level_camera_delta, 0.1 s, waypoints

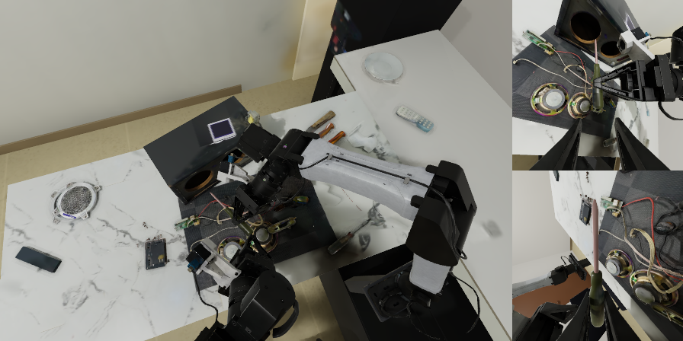R -41 583 135, -55 64 -54, 47 77 43, 19. L -20 549 66, -2 64 77, 56 -63 54, 46. Camera 720, 0 91 41, 100 0 0

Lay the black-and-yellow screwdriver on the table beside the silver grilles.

R503503500501500499481 L498500500500500500499
